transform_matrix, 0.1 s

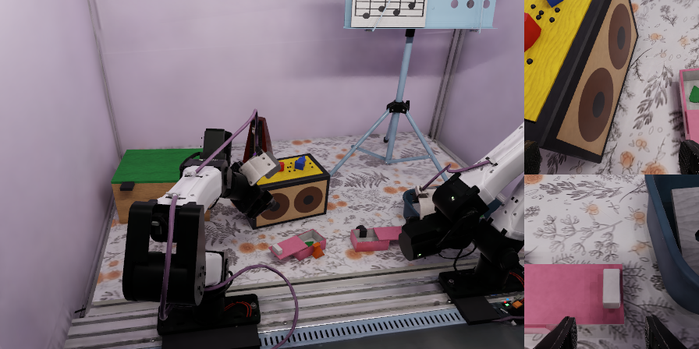R 130 -186 74, 81 -6 -59, -6 -100 1, 33. L 213 167 158, 52 -63 -57, -85 -45 -28, 71. Camera -568 289 688, 84 -13 -52, -15 -99 1
right matrix: 0.585 -0.058 0.809 0.130 -0.022 -0.998 -0.055 -0.186 0.811 0.014 -0.585 0.074; gripper: 0.033
left matrix: 0.085 -0.847 0.524 0.213 -0.631 -0.453 -0.630 0.167 0.771 -0.277 -0.573 0.158; gripper: 0.071

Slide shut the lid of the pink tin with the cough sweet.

right matrix: 0.585 -0.058 0.809 0.130 -0.022 -0.998 -0.056 -0.186 0.811 0.015 -0.585 0.075; gripper: 0.034
left matrix: -0.049 -0.890 0.454 0.210 -0.563 -0.351 -0.748 0.121 0.825 -0.292 -0.484 0.159; gripper: 0.072
